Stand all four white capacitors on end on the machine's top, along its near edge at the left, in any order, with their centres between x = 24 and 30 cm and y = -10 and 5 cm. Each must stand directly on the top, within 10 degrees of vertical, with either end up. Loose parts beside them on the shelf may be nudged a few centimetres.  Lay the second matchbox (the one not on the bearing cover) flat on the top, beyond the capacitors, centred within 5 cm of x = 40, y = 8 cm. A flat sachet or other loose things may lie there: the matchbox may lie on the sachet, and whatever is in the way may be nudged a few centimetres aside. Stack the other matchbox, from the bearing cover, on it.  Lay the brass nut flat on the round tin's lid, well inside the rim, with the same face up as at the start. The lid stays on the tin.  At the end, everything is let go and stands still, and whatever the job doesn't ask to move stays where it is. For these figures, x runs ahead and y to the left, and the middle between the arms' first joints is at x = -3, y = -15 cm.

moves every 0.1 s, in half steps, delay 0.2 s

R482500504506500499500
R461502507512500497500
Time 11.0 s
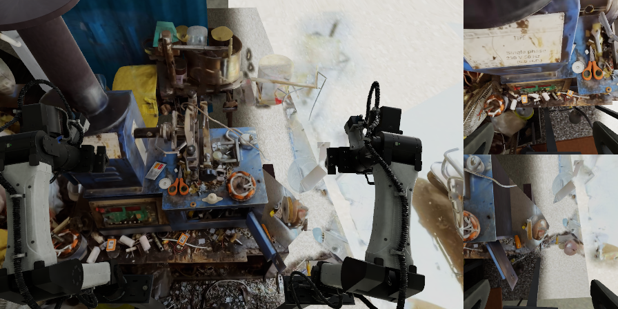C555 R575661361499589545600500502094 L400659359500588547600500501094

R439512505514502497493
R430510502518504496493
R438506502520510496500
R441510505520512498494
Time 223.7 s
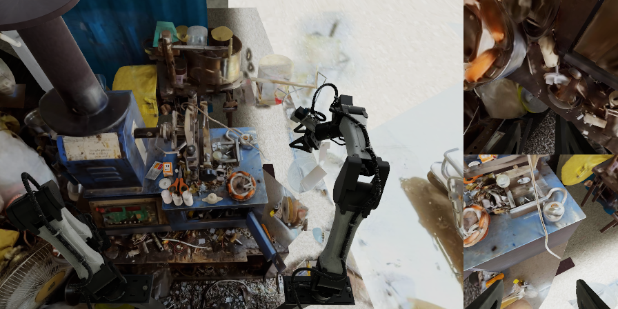C555 R551694409428564527535500594068 L367772334467591524576511564043

L462526571542488502500
L468522565538490501500
L468516563536492501500
L466510561536494503500
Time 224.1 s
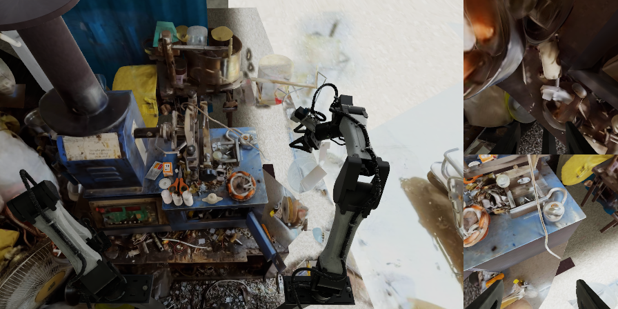C555 R551694409428564527535500594068 L365780336468590528571503570043

L469510557534494503500
L475502552530496505500
L477496550528498504500
L475494550528498504500
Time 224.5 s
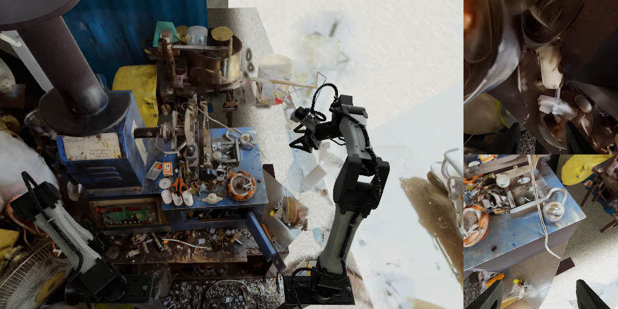C555 R551694409428564527535500594068 L364785337468589531569499573043

L477498550528498504500
L480496544526498504500
L485492537522500504500
L485488533518500504500
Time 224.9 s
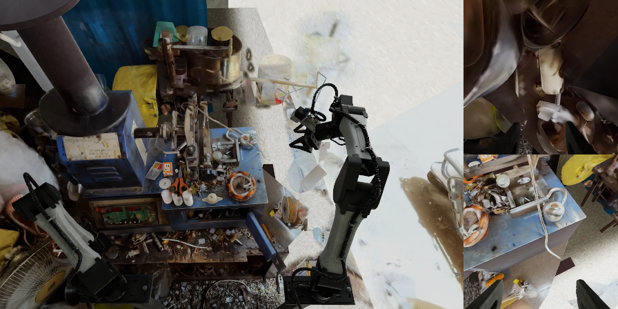C555 R551694409428564527535500594068 L363787338467588533567497574043

L485488531516500503500
L485488531516502503500
L485488531516502503500
L485488533516502503500
L487488533516502503500
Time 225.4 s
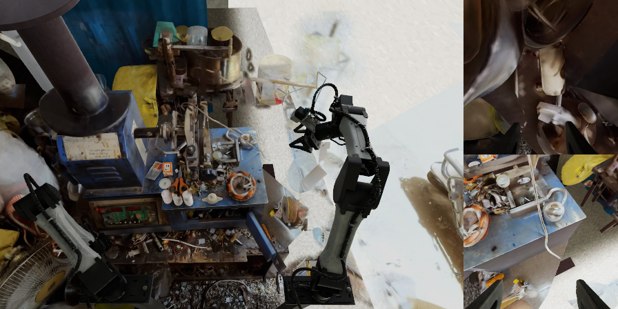C555 R551694409428564527535500594068 L363787338467588533567497574043

L487488533516502503500
L487488533516502503500
L487488533516502503500
L487488533516502503500
L489488531516502503500
L492490525512502503500
L494494518510500503500
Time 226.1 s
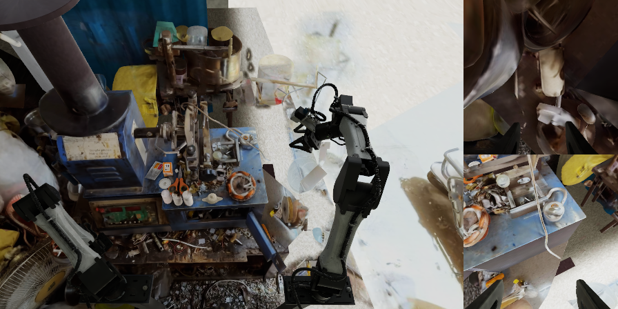C555 R551694409428564527535500594068 L362786340466587536567495574043

L497496512506500501500
L499498510
L499498510
L499498508
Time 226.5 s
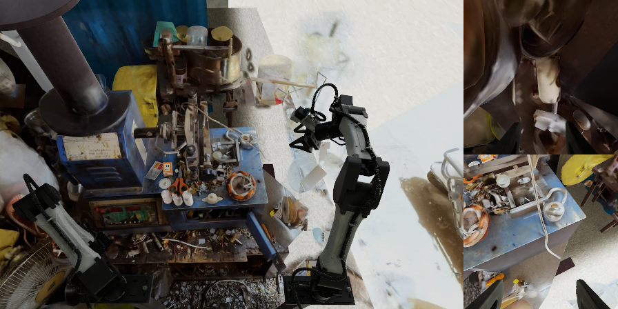C555 R551694409428564527535500594068 L362786340466586537567495574043

L499498508
L499498508
L499498508
L499498508
L499498508
L499498508
L499498506
L500498504
L500498504
L500498504
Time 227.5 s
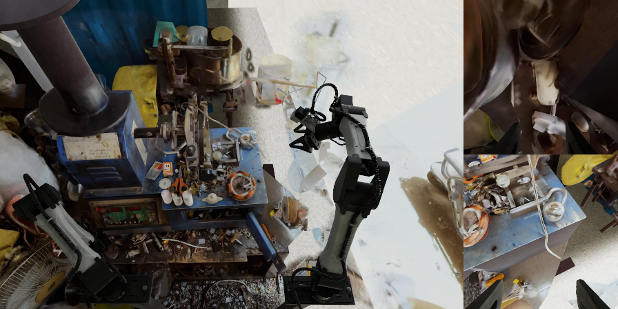C555 R551694409428564527535500594068 L362786341466586538567494574043

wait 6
L495506508506504503500
L491516511510506503500
L491524515512508501500
L493526511512508501500
L493514509510508503500
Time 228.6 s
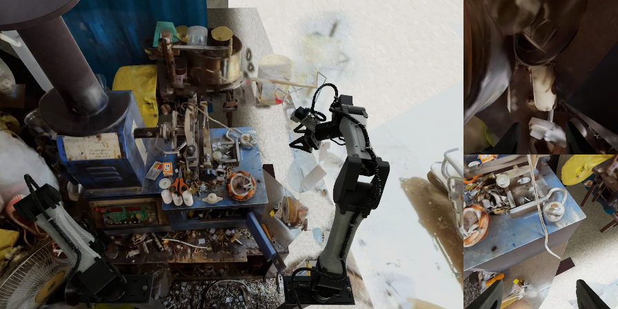C555 R551694409428564527535500594068 L360789343467584543568490573043

L495512510508508503500
L495510510508508503500
L495514508508508503500
L500514502506508501500
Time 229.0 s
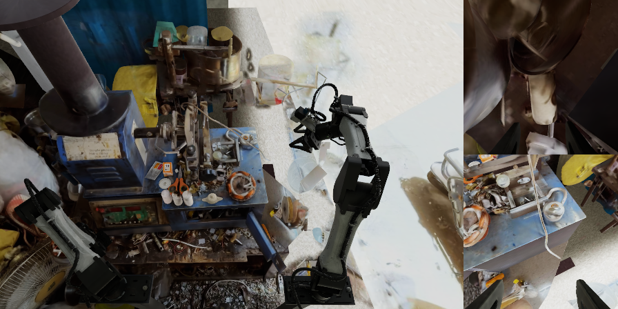C555 R551694409428564527535500594068 L359790345467581548569487571043

L498514504506508503500
L495512508506508503500
L497510506506508503500
L502506504504508502500
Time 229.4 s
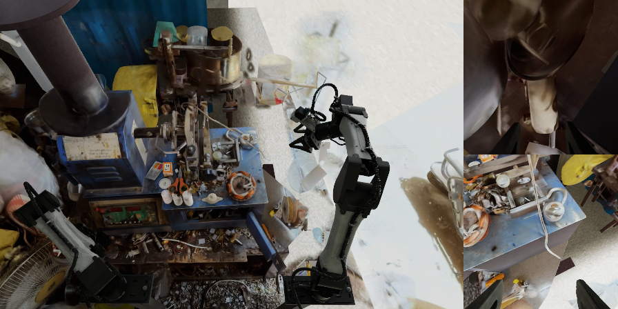C555 R551694409428564527535500594068 L358793346467580551570484570043

L502502502502506502500
L502500502502506502500
L504500502502506502500
L504500502502506502500
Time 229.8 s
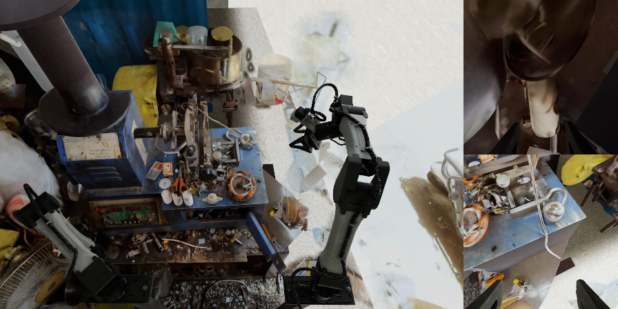C555 R551694409428564527535500594068 L358794346468579552570483569043

L502500502502506502500
L502500502502506502500
L502500502500506502500
L504500502500506502500
L504502502500506502500
L502500502500506502500
L499506506504508502500
L499512510508510503500
L499510510508510503500
L501510514510510503500
L501506516512512503500
L501506516512512503500
L502508518512512503500
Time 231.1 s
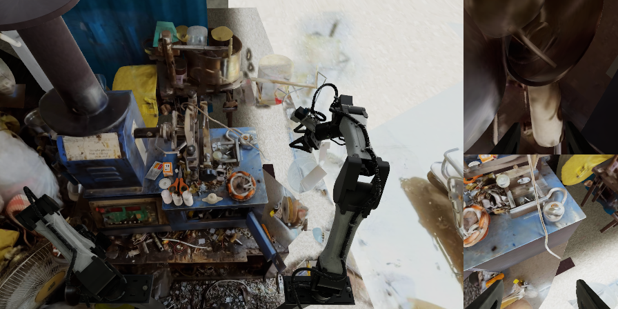C555 R551694409428564527535500594068 L357796347468577555571481568043

L502508520512514503500
L505506516510512503500
L507500513508512503500
L509496509506510503500
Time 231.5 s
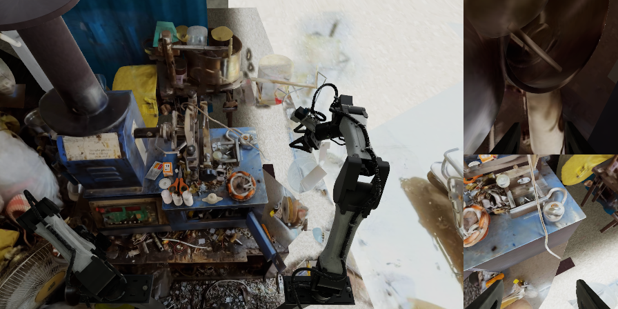C555 R551694409428564527535500594068 L356798348468575558571478567042

L507496509504510502500
L507496509504510502500
L507496509504510502500
L507496509504510502500
L507496509504510502500
L507496509504510502500
L507496509504510502500
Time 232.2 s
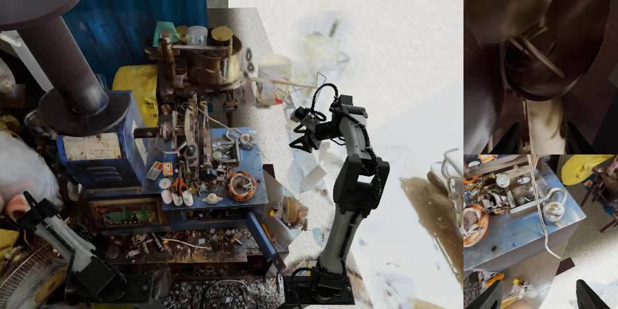C555 R551694409428564527535500594068 L355798349468574559572478566042

L507498509504508502500
L507498507504506500500
L507498507504506500500
L509498507502506498500
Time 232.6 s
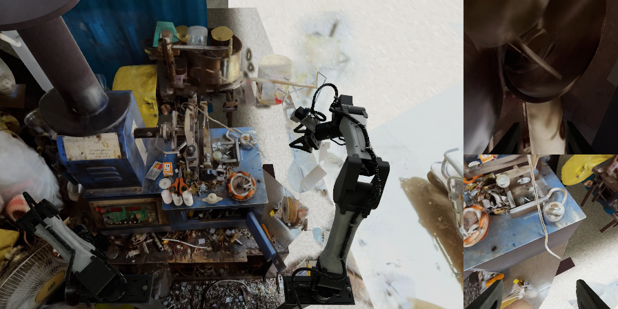C555 R551694409428564527535500594068 L355798349468573560573478565042

L509498507
L509498507502504498493
L510498505502504498493
L506500503500504500486
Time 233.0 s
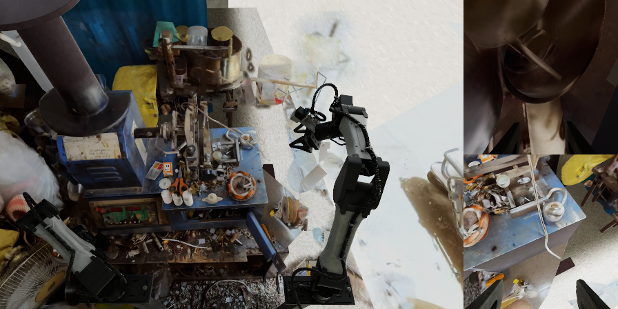C555 R551694409428564527535500594068 L356797350469572562574477563038

L504502498498500500486
L502504496496500500486
L500504496496498500486
L500504496496498500493
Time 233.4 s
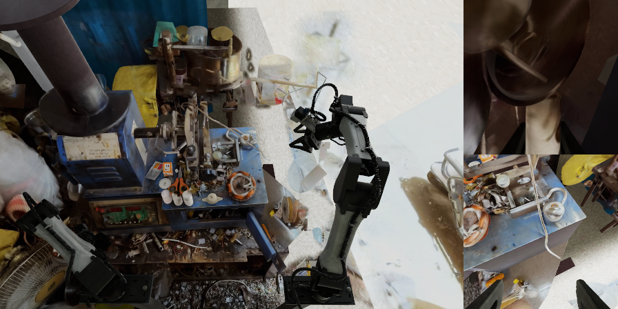C555 R551694409428564527535500594068 L356797350471572564575476561030

L500504496496496500493
L501504494496496500493
L501504494
L501504494
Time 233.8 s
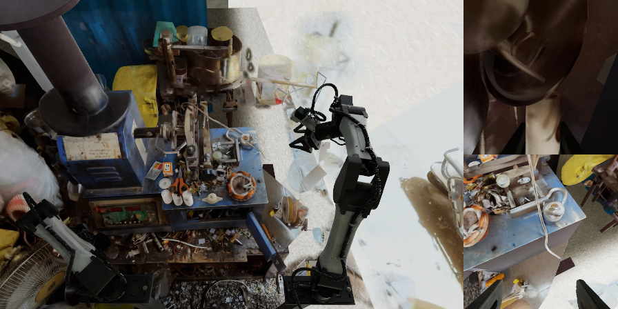C555 R551694409428564527535500594068 L356797350471571564576476561030

L499504494
L499504494
L501504494
L501504494
L499504494
L499504494
L499504494
L499504494
L499504494
L499504494
L497488492492496503490
L495472490487496507490
L502464482483498507490
L500460480481498506490
L494458477479498508490
L495458469475498508490
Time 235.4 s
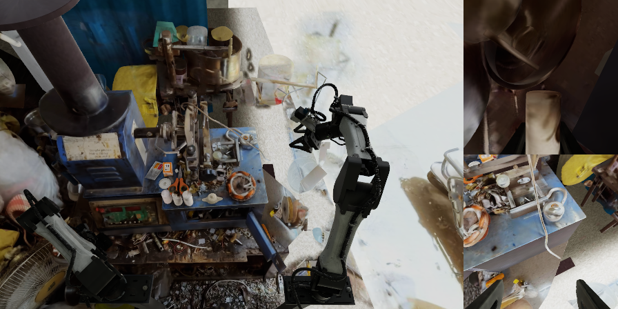C555 R551694409428564527535500594068 L358793348469575559575481563029

L495450461469500507490
L492444457467504505490
L500440460468514501490
L510442461468524495490
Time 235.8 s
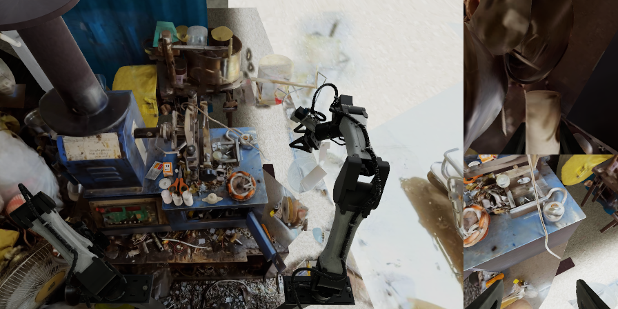C555 R551694409428564527535500594068 L357784345467579551577491563029

L524446454467532491490
L533450445465536487490
L552448440465544487490
L565446442465548487490
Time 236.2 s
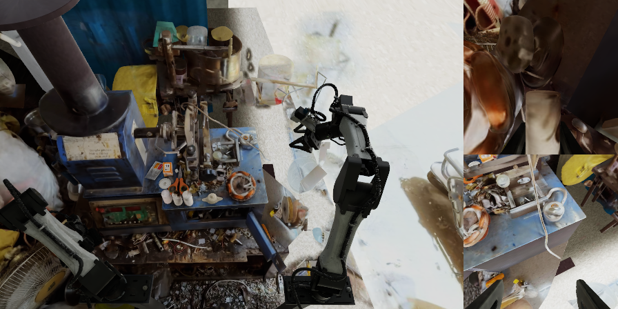C555 R551694409428564527535500594068 L355773343470583546584500555029

L579450445465552491490
L585454449464554493490
L584458457468554497490
L584460463468554501490
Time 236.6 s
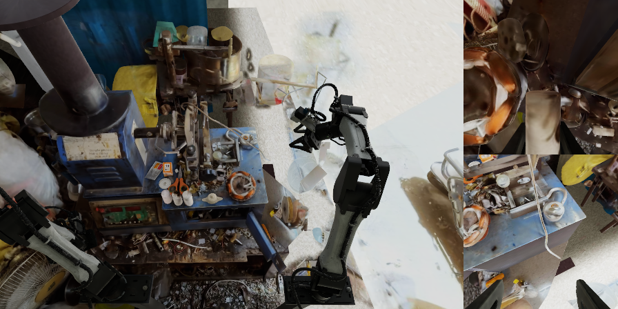C555 R551694409428564527535500594068 L362761337478589541594508532029

L583464465469552505490
L579466465469550507490
L575468465471548509490
L573470464471546511490
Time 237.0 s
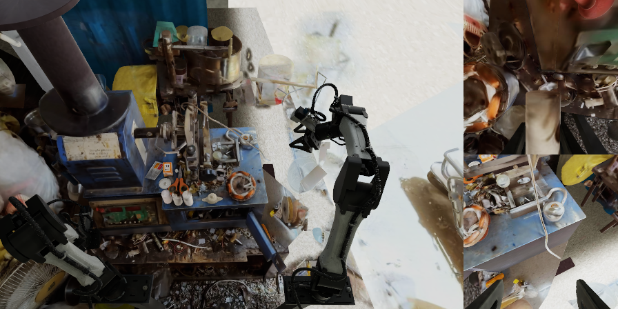C555 R551694409428564527535500594068 L372753338482590539598518504029

L571474464471546513490
L572476462471544515490
L568480460473542516490
L566480460472542518490
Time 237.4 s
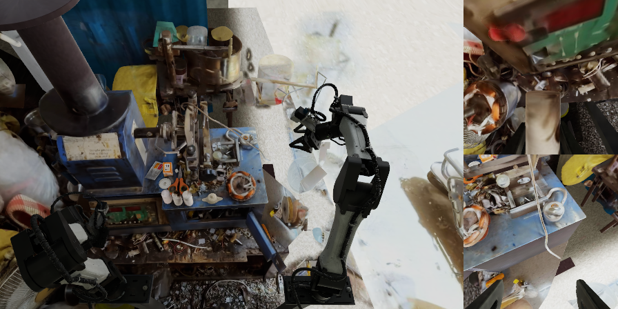C555 R551694409428564527535500594068 L380746339482591538594527481029

L559478465474538520490
L555474471474536522490
L551474470476534524490
L546470474478532526490
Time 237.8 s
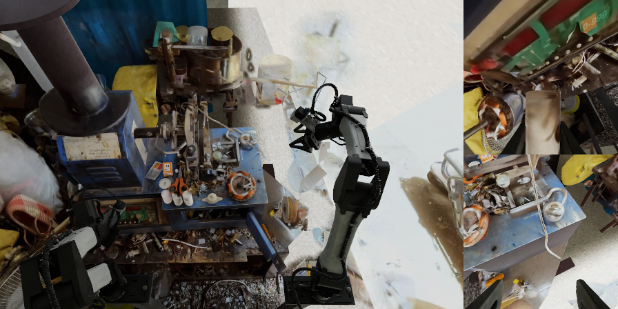C555 R551694409428564527535500594068 L391741340482591538583535456029

L542464482479532528490
L539456491483530531490
L537458491481528532490
L535462489481526534490
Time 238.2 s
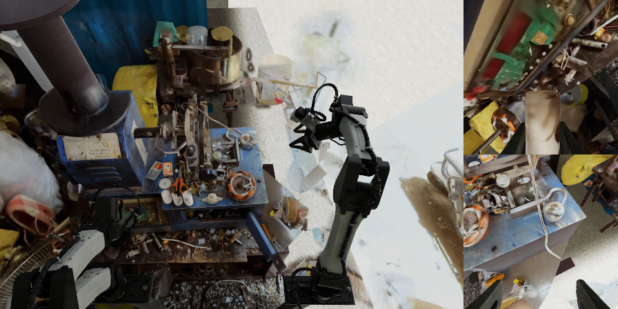C555 R551694409428564527535500594068 L404737339481591536561539432029

L531464489481524538490
L527466488482524543490
L529462493484524545490
L528458497488524545490
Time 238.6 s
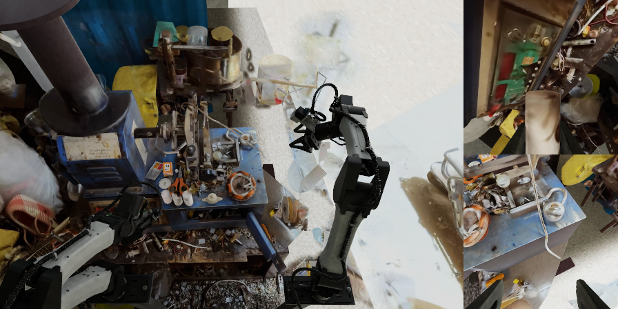C555 R551694409428564527535500594068 L413734340476591534541541418029

L530456501490524545490
L530456501492524547490
L530456501491524551490
L530456503493526552490
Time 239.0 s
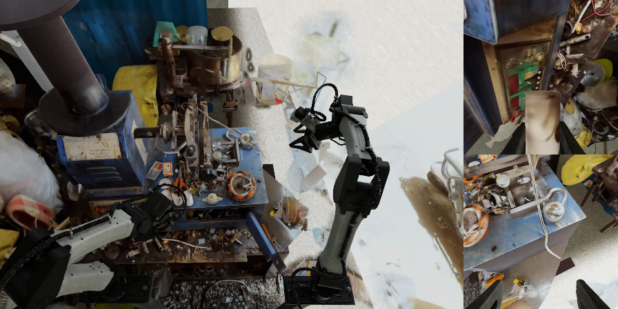C555 R551694409428564527535500594068 L426730342467587536513542410029

L530454503495528554490
L528452502495528556490
L530452505497530558490
L532450507497532558490
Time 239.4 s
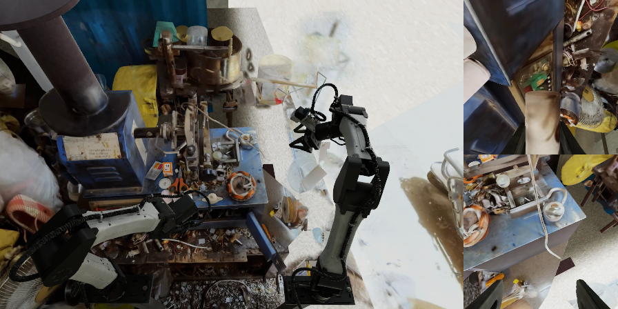C555 R551694409428564527535500594068 L436727344460582540491540409029

L532448507499532558490
L533448509499534560490
L533446511500534562490
L533446513500536564490
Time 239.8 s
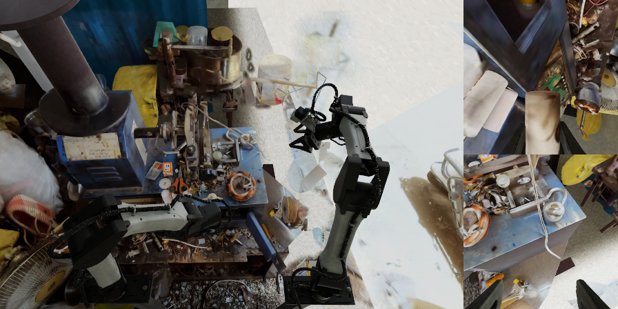C555 R551694409428564527535500594068 L451724346453574549466536413029

L531444517500538566490
L530442519500540568490
L526444526498538570490
L523444532498538572490
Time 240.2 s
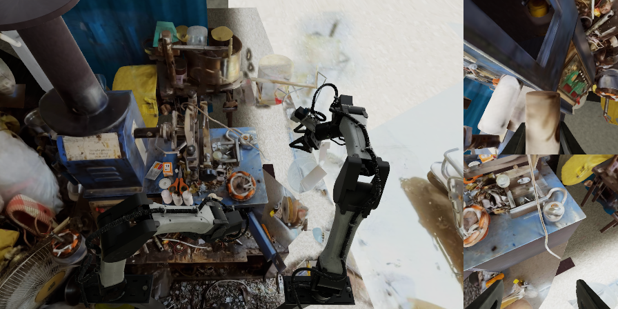C555 R551694409428564527535500594068 L461722348449565557448529420029

L517456540498532562490
L508464541499528554490
L501468536500522544490
L493470537500518540490
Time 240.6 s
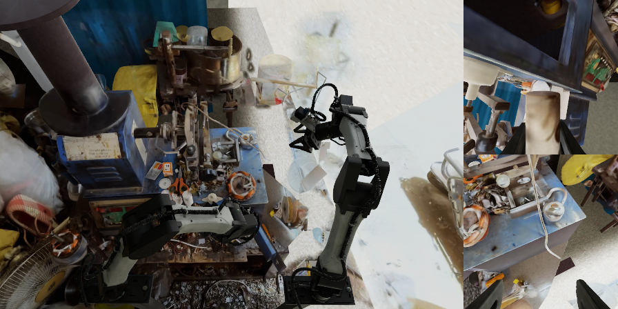C555 R551694409428564527535500594068 L470721352448556564433519428029

L487474537501514534490
L485476537501512532490
L485478537504508526490
L485478533504508524490
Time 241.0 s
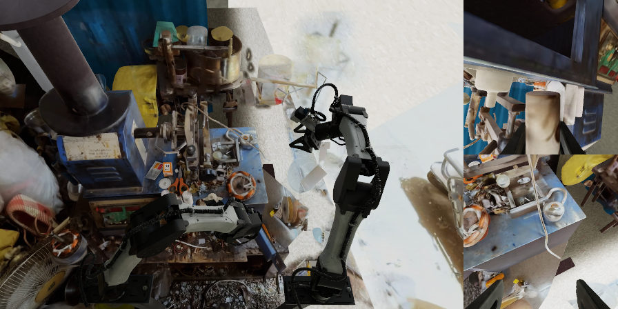C555 R551694409428564527535500594068 L471722356448552567427512433029

L483480531504506522490
L479482528502506520490
L475484528502504520490
L474486526502504520490
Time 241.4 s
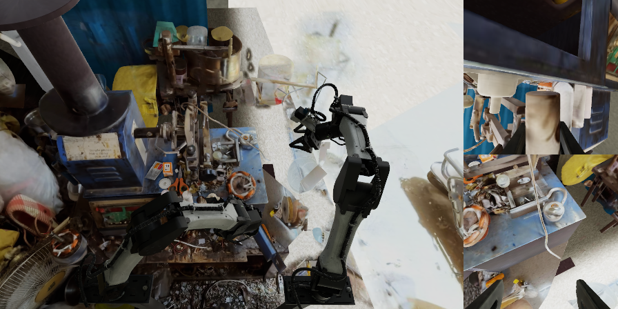C555 R551694409428564527535500594068 L472722358448551568425512435029

L472484520502502522490
L473482514502502522490
L471482511502502522490
L471482509502502522490
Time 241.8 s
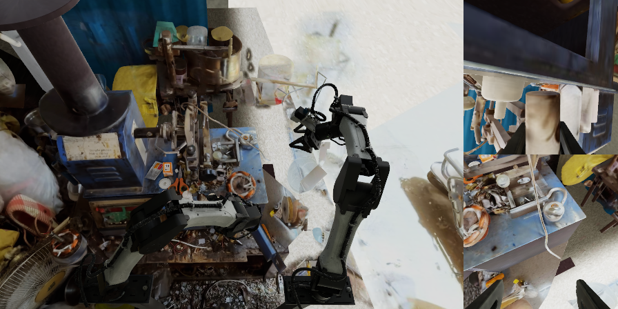C555 R551694409428564527535500594068 L472722360449552569425513435029

L471482509502502522490
L471482509502502522490
L471482509502502522490
L471482509502502524490
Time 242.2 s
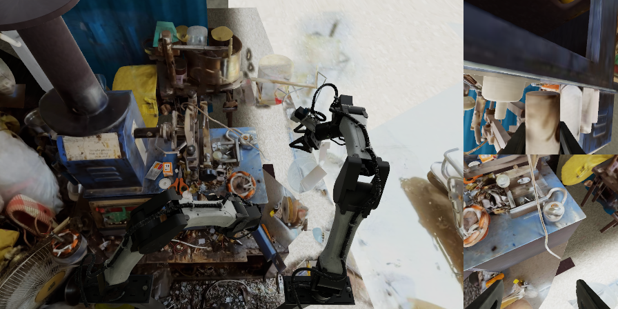C555 R551694409428564527535500594068 L472723361449551569425513435029

L469482509502502524490
L469482509502502524490
L469480509502502522490
L471482509502502522490
L471482509500502522490
L469482509500502524490
L469482507500502524490
L469482507502502522490
L469480509502502522490
L469482507502502522490
L469480507502502524490
L469480507502502524490
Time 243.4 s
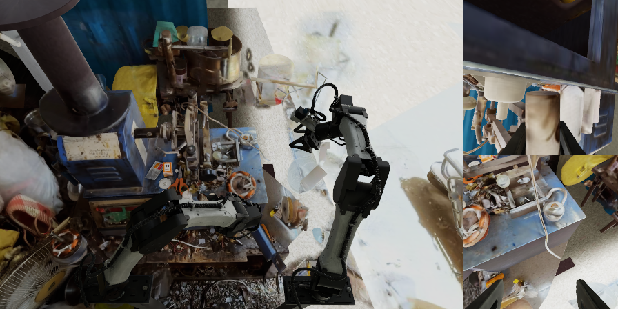C555 R551694409428564527535500594068 L472723361449551569425513435029

L469480507502502524490
L469482507500502524490
L467482507500502524490
L469484505500502522490
L470484503498500522490
L472486501498500522490
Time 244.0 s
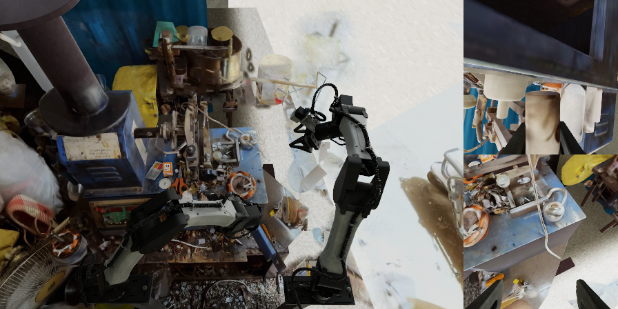C555 R551694409428564527535500594068 L472722362449550570425513435029

L472486501498500522490
L472486501498500520490
L472484501498500520490
L472482501498500520490
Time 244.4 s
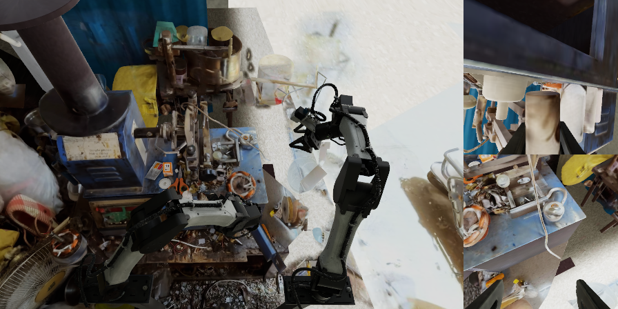C555 R551694409428564527535500594068 L472722362449550570425513435029

L472484501498500520490
L472484501498500520490
L472484501498500520490
L472482501498500520490
L472482501498500520490
L474484502498500520490
L476486500498502518490
L478486500498502518490
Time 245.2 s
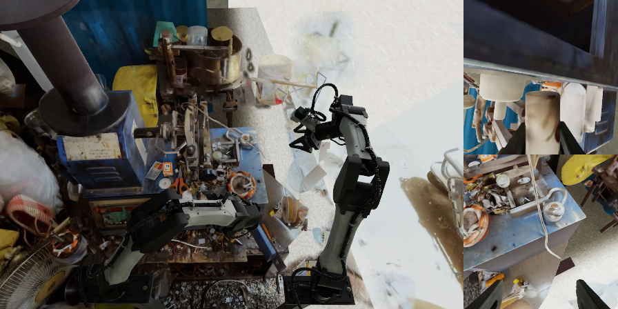C555 R551694409428564527535500594068 L471722362448549570425512435029

L478488498497500516490
L478488498497500516490
L476488498497500516490
L478488498497500516490
